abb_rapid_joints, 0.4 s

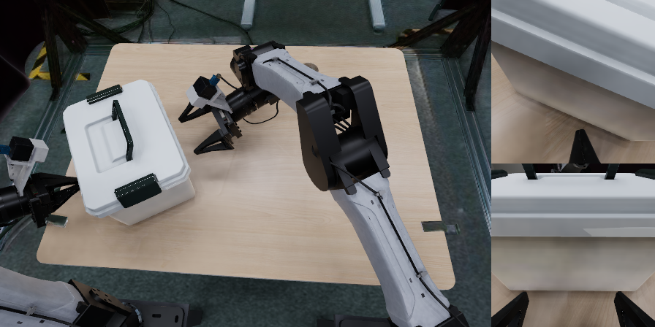R joints 29 159 134 -70 -75 -95, 362 158 64, -49 84 -25, 87 50 -1, 86. L joints 60 113 59 -65 56 107, 239 362 66, 57 -65 -50, -63 -74 24, 0. Camera 45 6 584, 44 6 -90, 7 -100 -4
T_ROB_R: MoveAbsJ [29.2,159.0,134.3,-70.1,-75.0,-94.6], vmax, fine, tool0;
T_ROB_R: g_MoveTo 86.1;
T_ROB_L: MoveAbsJ [59.6,112.6,58.9,-64.5,55.7,106.7], vmax, fine, tool0;
T_ROB_L: g_MoveTo 0.0;

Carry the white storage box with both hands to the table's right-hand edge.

T_ROB_R: MoveAbsJ [29.4,157.9,132.9,-68.1,-74.7,-93.2], vmax, fine, tool0;
T_ROB_R: g_MoveTo 85.5;
